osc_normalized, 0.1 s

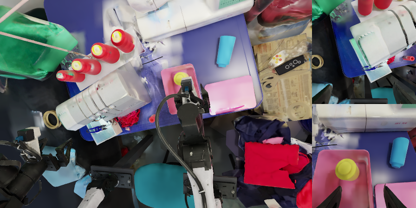R 432 -159 150, 71 8 -70, 15 -99 4, 63. L 271 271 309, 46 1 -89, 1 -100 0, 92. Camera 449 -199 839, -10 24 -97, -3 -97 -24

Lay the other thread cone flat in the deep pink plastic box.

[-0.010, 0.035, -0.017, 0.009, 0.027, 0.008, -0.39, 0.000, 0.000, 0.000, 0.000, 0.000, 0.000, -1.00]
